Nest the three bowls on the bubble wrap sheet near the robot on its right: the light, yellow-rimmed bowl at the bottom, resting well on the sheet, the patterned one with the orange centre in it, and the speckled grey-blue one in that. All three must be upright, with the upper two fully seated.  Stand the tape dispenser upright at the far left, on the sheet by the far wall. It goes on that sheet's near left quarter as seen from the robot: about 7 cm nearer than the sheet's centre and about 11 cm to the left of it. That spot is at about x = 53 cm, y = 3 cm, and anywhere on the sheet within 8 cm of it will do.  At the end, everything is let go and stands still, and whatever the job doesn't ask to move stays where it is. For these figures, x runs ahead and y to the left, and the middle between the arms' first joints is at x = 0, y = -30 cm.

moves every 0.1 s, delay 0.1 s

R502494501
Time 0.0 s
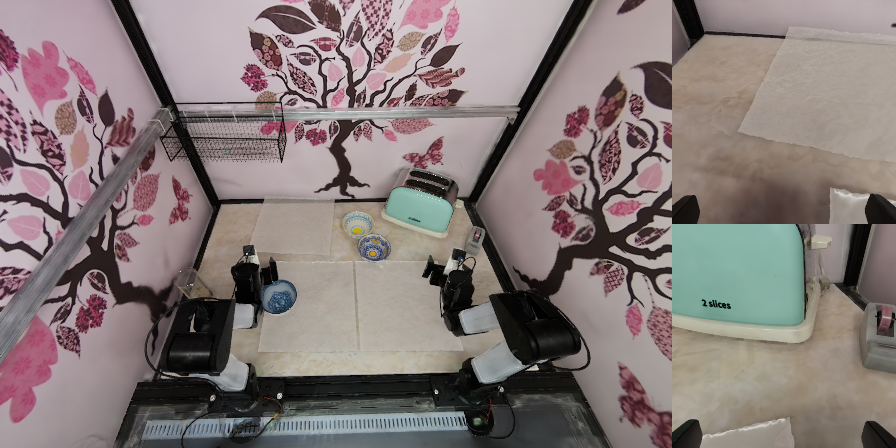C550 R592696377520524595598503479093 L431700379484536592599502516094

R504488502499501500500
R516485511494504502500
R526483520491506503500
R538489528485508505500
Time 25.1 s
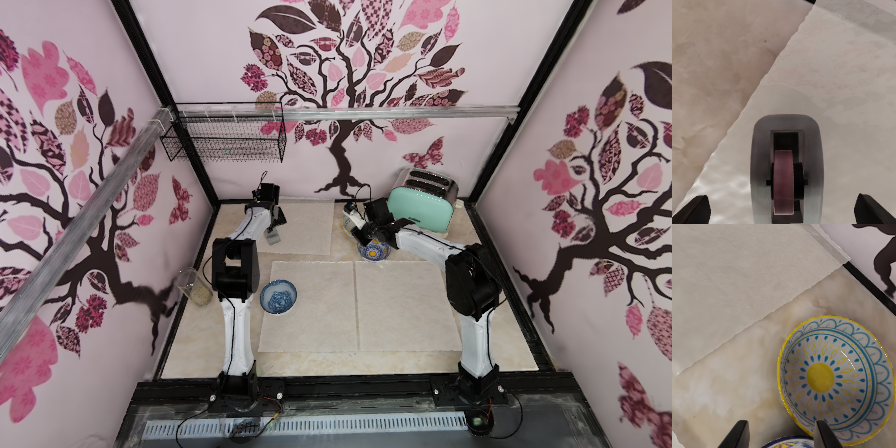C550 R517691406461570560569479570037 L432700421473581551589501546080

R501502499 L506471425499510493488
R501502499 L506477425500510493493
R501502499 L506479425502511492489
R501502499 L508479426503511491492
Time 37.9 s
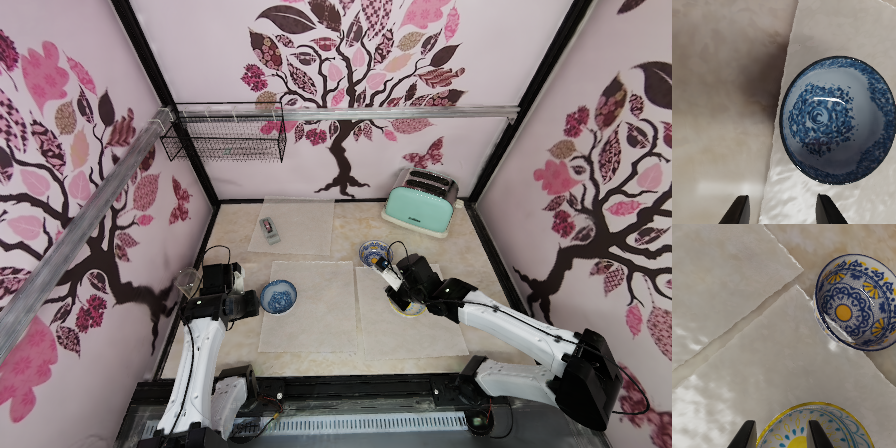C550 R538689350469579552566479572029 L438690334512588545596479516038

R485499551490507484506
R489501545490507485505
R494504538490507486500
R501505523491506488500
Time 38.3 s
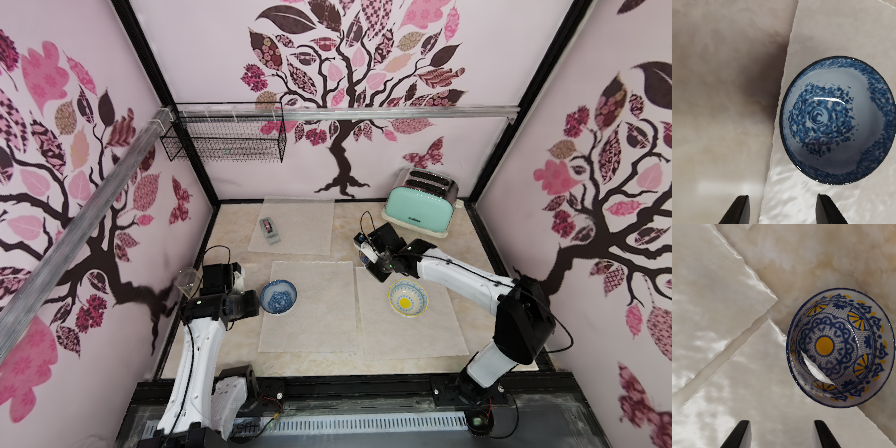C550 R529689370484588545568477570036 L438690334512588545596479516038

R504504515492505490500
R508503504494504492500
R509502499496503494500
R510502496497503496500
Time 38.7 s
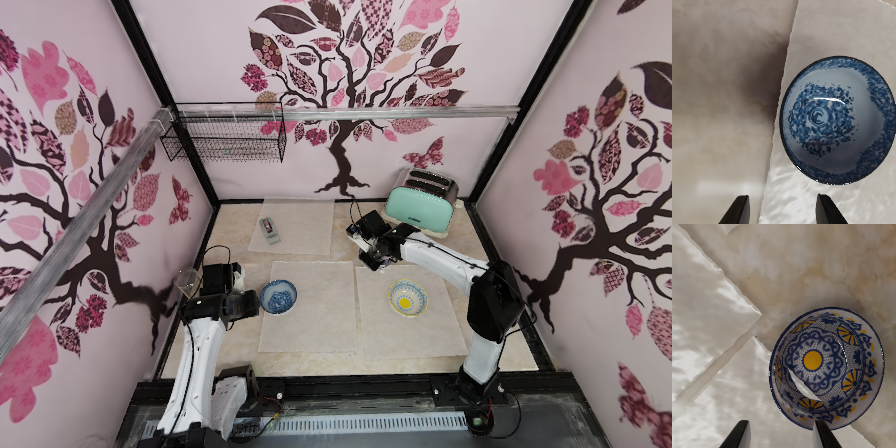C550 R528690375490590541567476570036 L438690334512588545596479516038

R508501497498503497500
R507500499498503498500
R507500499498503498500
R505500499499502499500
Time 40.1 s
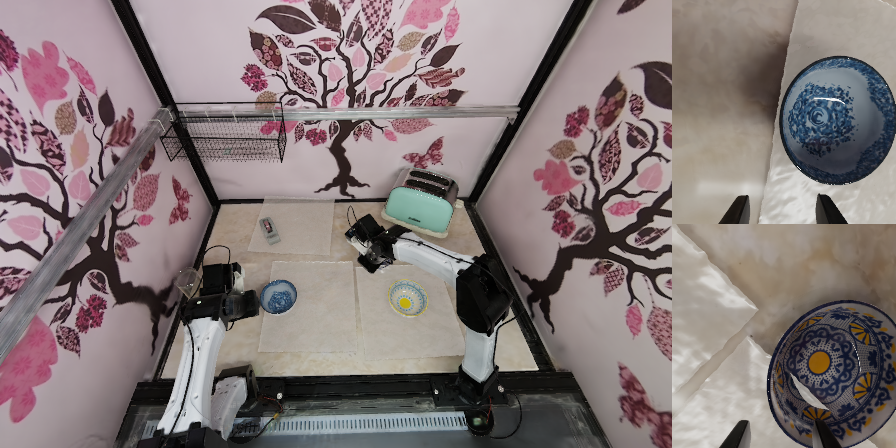C550 R528699377495593538568476569036 L438690334512588545596479516038

R491520509
R494520505
R496517501
R497512500
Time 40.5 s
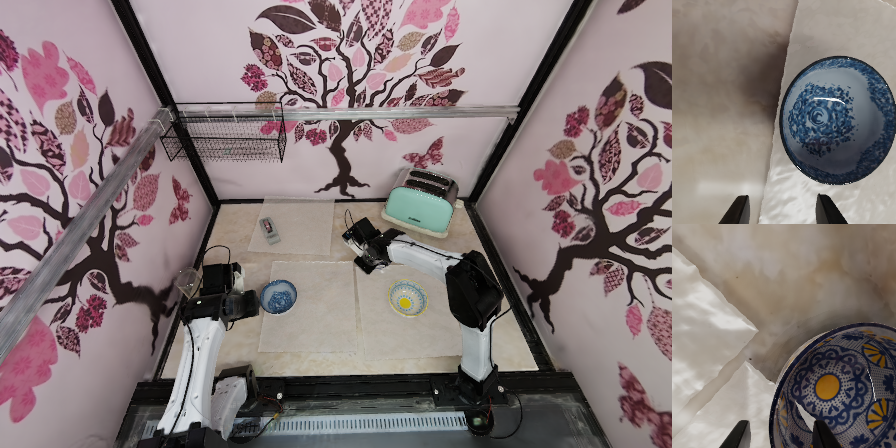C550 R526704379494592539569475568036 L438690334512588545596479516038

R497508500
R498506500
R498506499
R499507498
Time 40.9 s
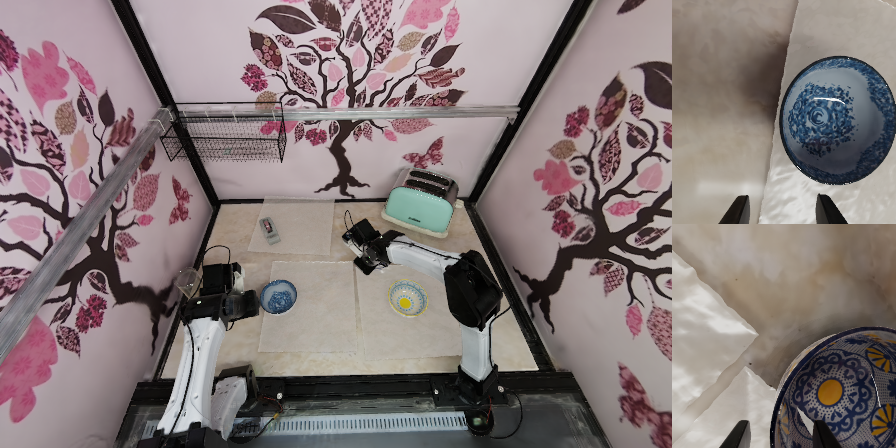C550 R526705380493591540569475568036 L438690334512588545596479516038

R499506498
R499505499
R499502500
hold
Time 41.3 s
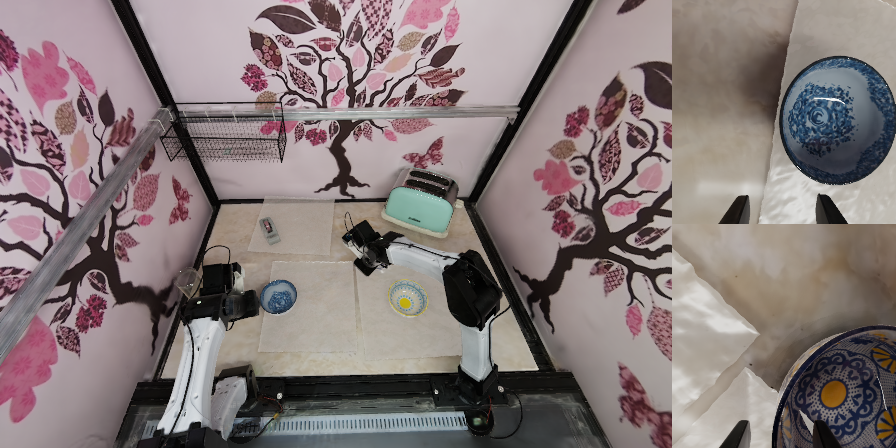C550 R526707380493592540569475568036 L438690334512588545596479516038

hold
hold
R500500499499500499463
R500500499499500499463
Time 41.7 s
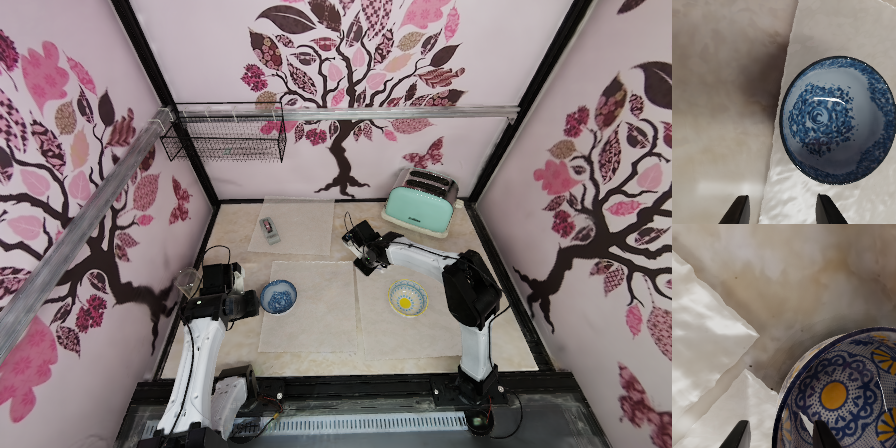C550 R526707380493591540569475568025 L438690334512588545596479516038

R500500500499500499485
R501500500499500500495
R501500500499500500495
R500500500500500500495
R499485499
R500470499
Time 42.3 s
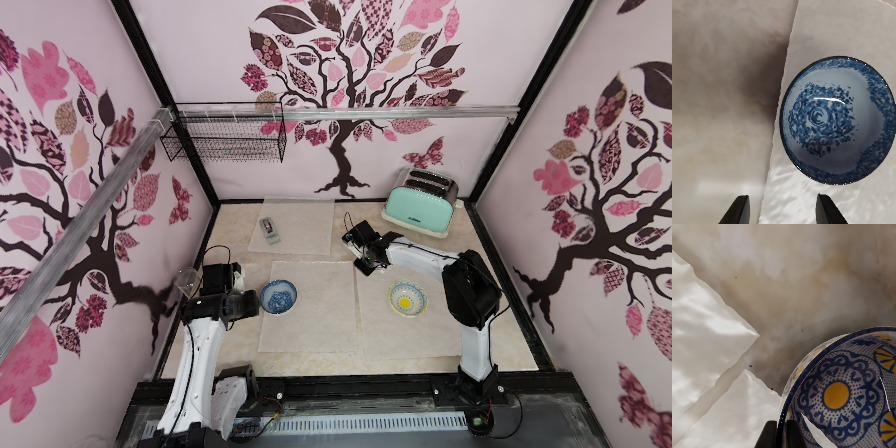C550 R526707380494592540569475568005 L438690334512588545596479516038

R503444494
R506423490
R516414472
R525409455503500503495
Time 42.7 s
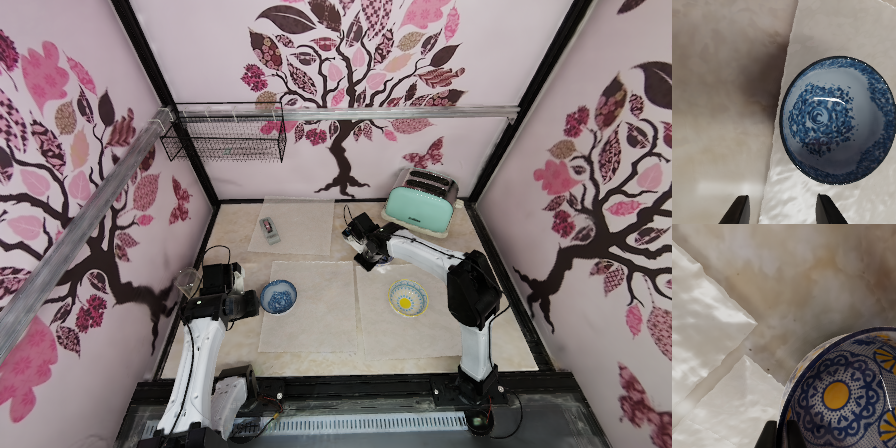C550 R527697378496593536568476569005 L438690334512588545596479516038

R535423436504499502495
R540442425503499502495
R545467419
R547481420
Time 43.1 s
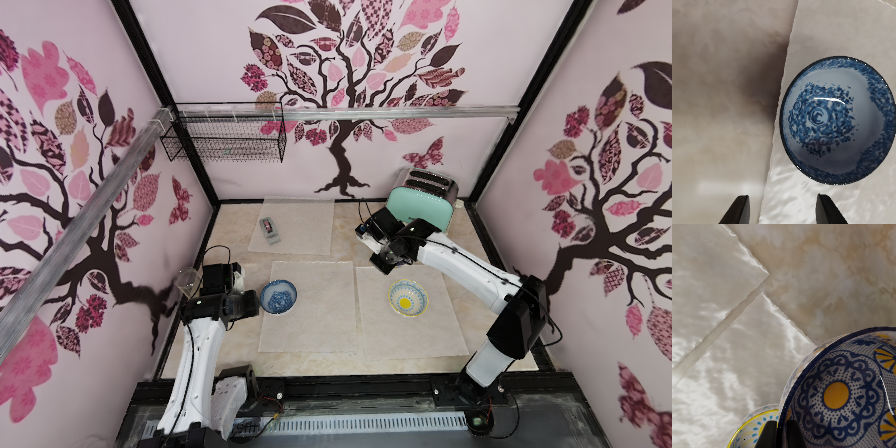C550 R536676360493592538568477570005 L438690334512588545596479516038

R542500431
R537514440504502500495
R524526464504502501495
R512530486505502501495
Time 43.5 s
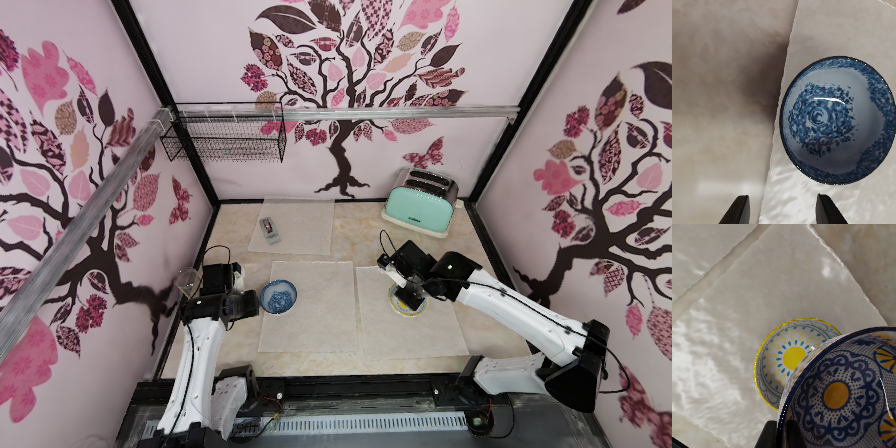C550 R549678335494593535566477572005 L438690334512588545596479516038

R502516503506503503495
R495502510508502505495
R493491511509501506495
R495491510508501505495
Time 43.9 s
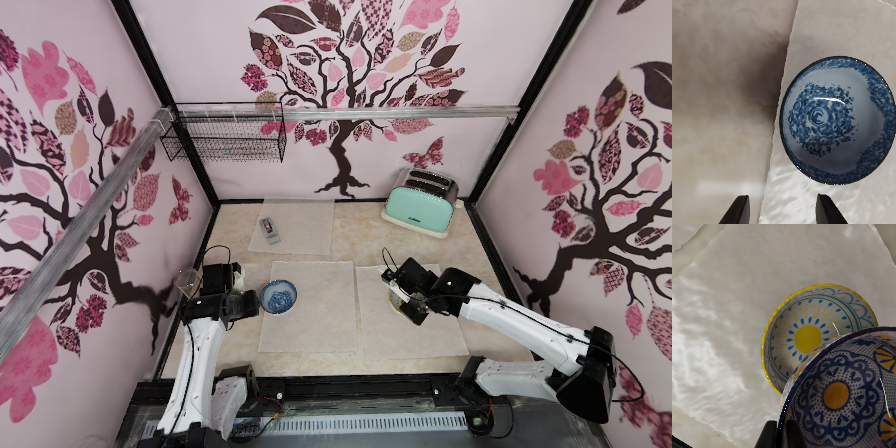C550 R552686332497594533567477571005 L438690334512588545596479516038

R497491507507501504495
R498492506507501503495
R499493505506501503495
R499495503504500502495
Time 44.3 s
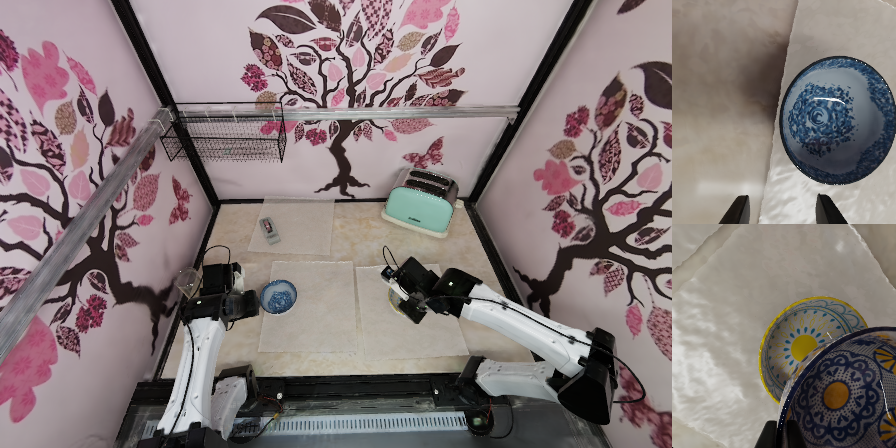C550 R551685333494593537568476570005 L438690334512588545596479516038

R500498502
hold
hold
hold
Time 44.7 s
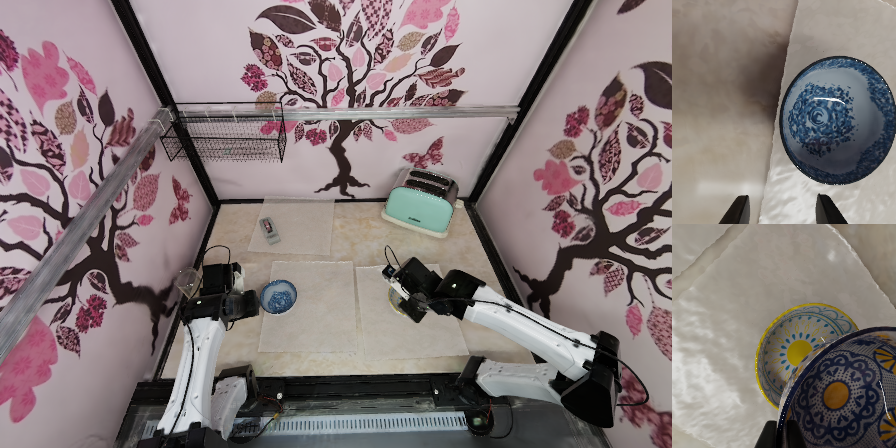C550 R550684334493591540568475569005 L438690334512588545596479516038

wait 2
R496511504
R491521508
R490532509
R489537510500500501495
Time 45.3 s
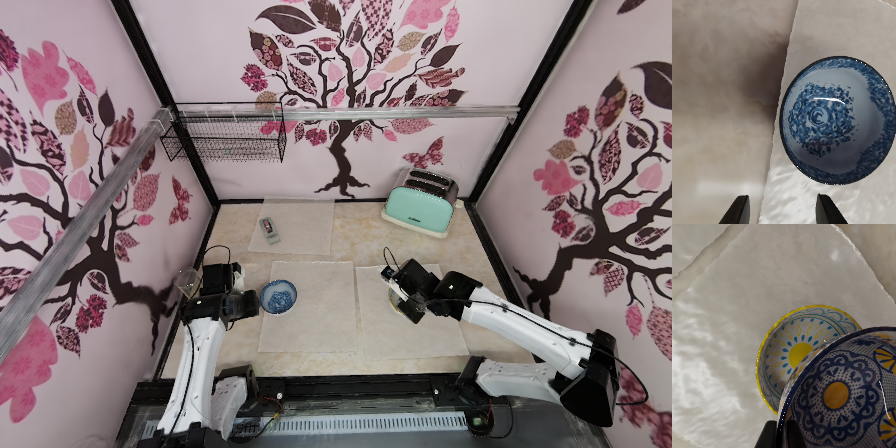C550 R550687334493592540568475569005 L438690334512588545596479516038

R491535508
R492530507501500503495
R492523507502500503495
R493518506
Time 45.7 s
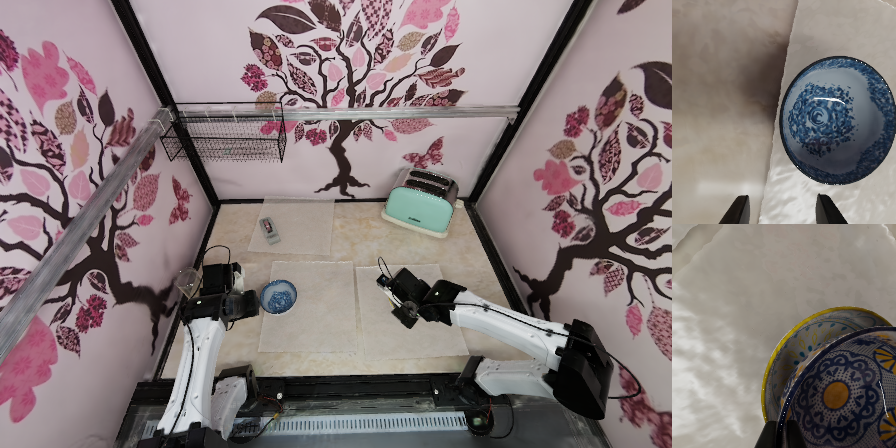C550 R549699336494592540568475569005 L438690334512588545596479516038

R494512504
R497507502
R498504501
R499504501
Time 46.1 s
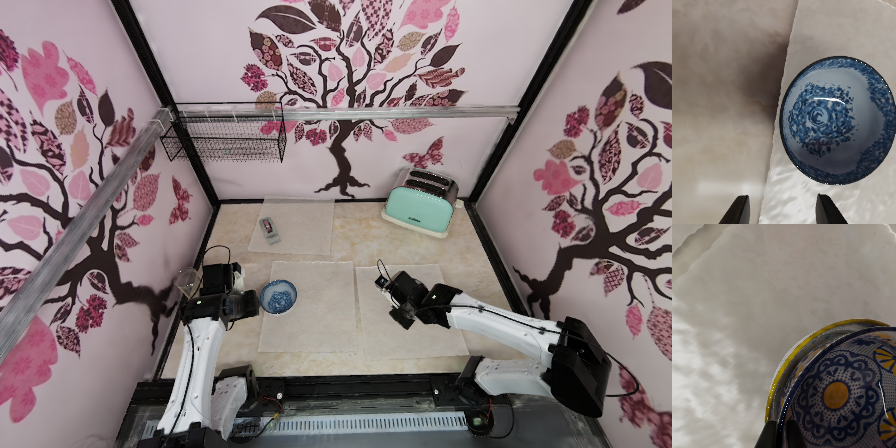C550 R548701336492591541568475568005 L438690334512588545596479516038

R499504500
R500504500
R500504500
R500502500
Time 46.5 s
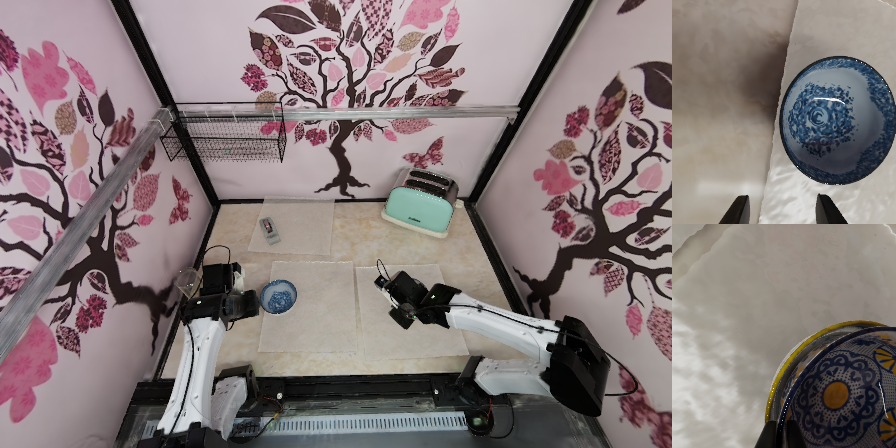C550 R548702337492591541568475569005 L438690334512588545596479516038

hold
hold
hold
R499501499499499500516 L501507510
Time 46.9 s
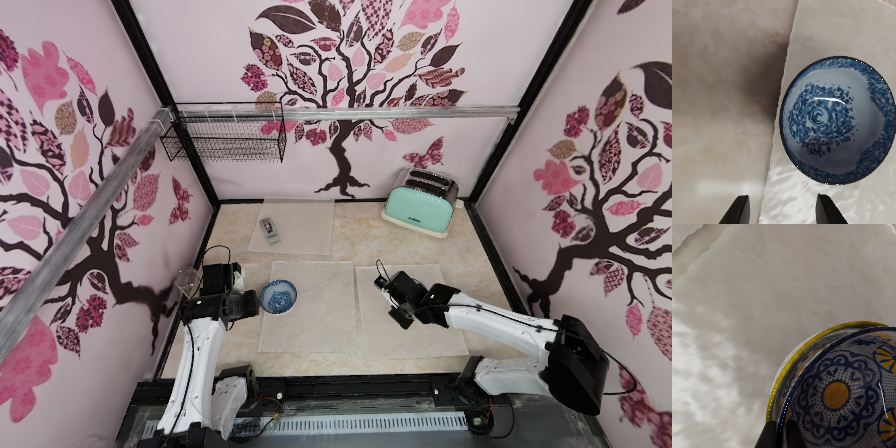C550 R547702337492591541568475569005 L438690334512588545596479516038

R499501499499499500516 L502514519
R499488499499499500513 L503520529
R500475498 L503527533
R503458497499501501500 L502528528
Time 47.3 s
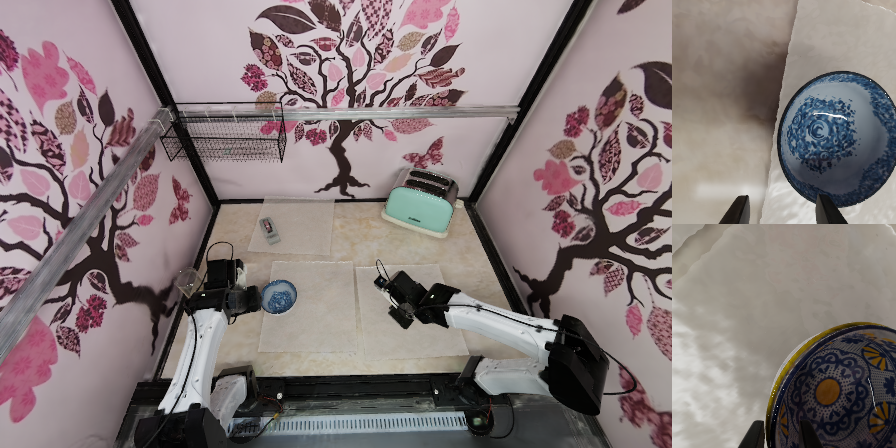C550 R547701337492591541568475569019 L438694340512589544597479515037

R508447495499503502500 L500526522503498501500
R530451486499512505505 L500521514504498501500
R550461478498521508505 L500520509503499501500
R568475470497529511508 L500514505
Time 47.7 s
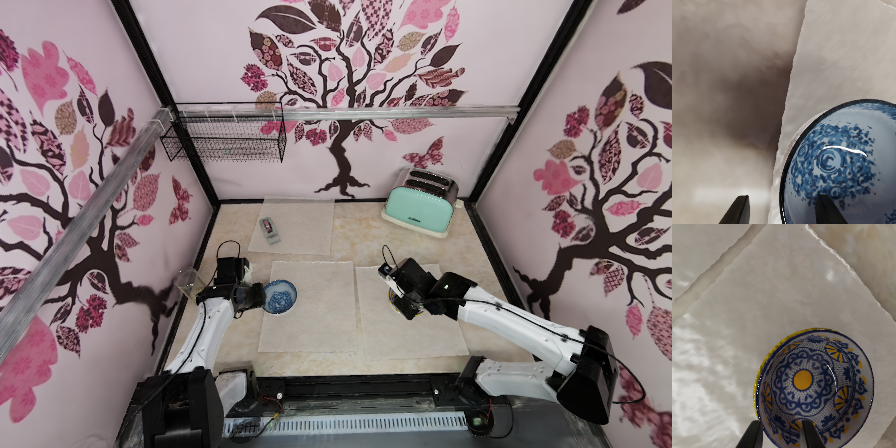C550 R549686338490589545573476564023 L439702345512589544596479516037

R572484467496533513506 L501509503
R570495465494533513507 L501505501
R564500466493531513500 L501505499
R549503470494524512505 L501506497
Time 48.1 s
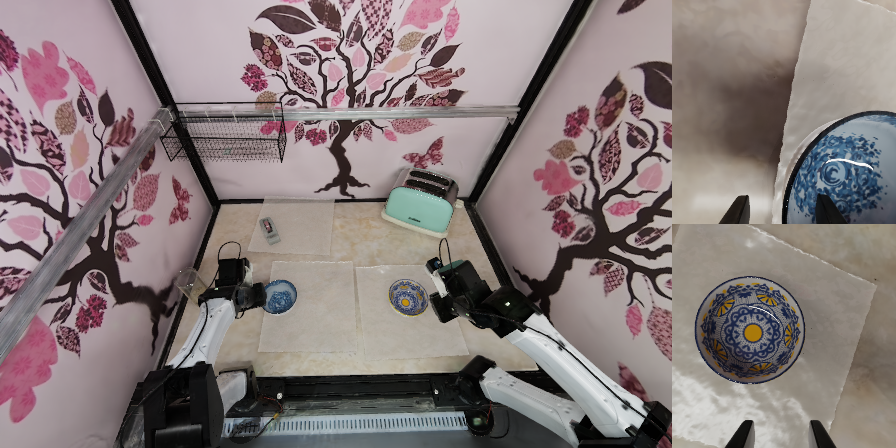C550 R572677331494585552593487534032 L438703347511588546597479516037

R536504474494518511500 L501507497
R519505479494508508500 L501505497
R509506484494503506500 L501503499
R500505488496498505500
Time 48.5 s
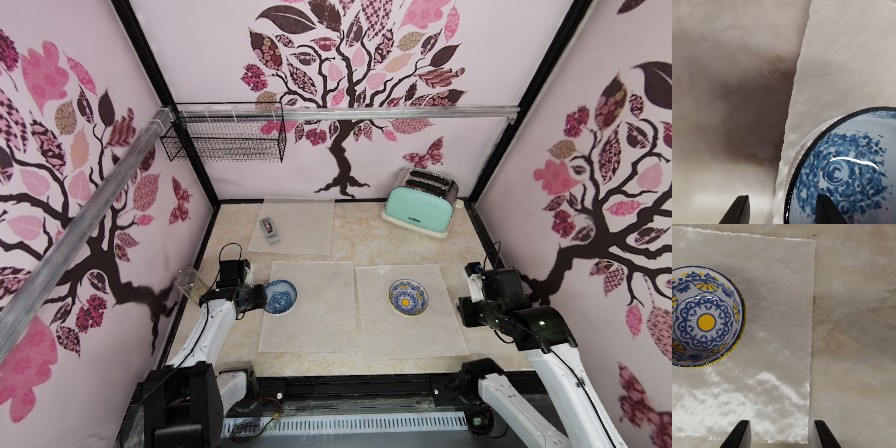C550 R587676326500585552600496508035 L439705346511588545597480516037

R495503491497496504500
R494503493498496503500
R495503494498497502500
R496503494498498502500
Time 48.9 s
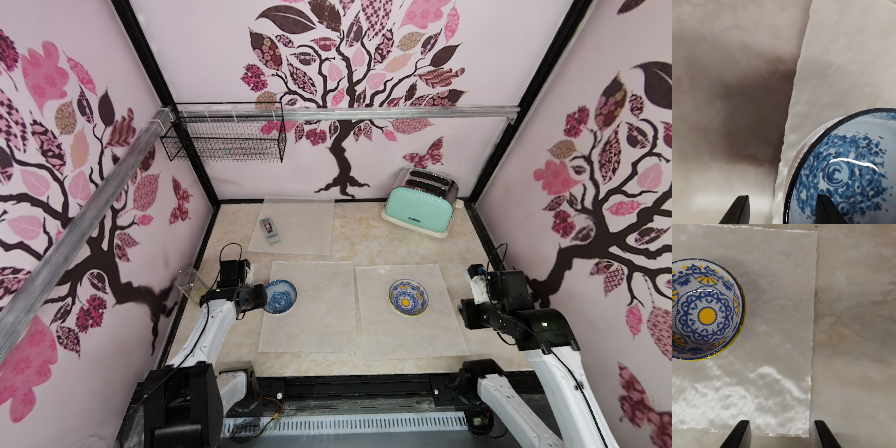C550 R587676325497586551600498509035 L439705346511588545597480516037

R496503494498498502500
R497503495
R498502496
R499501498
